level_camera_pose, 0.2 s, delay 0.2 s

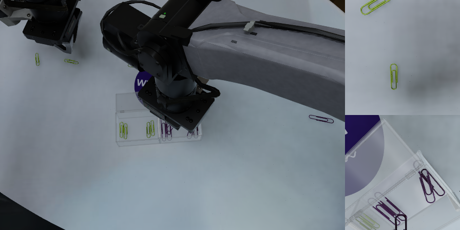R 8 506 189, 1 100 -1, 81 -1 -58, 9. L -204 506 346, -1 100 0, 22 0 98, 24. Camera 567, 0 93 36, 100 0 0
R502627297501600499581499442009 L449626336499600500522500598024

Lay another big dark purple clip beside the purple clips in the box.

R502627298501600499581498442004 L449628336500600499522501597023
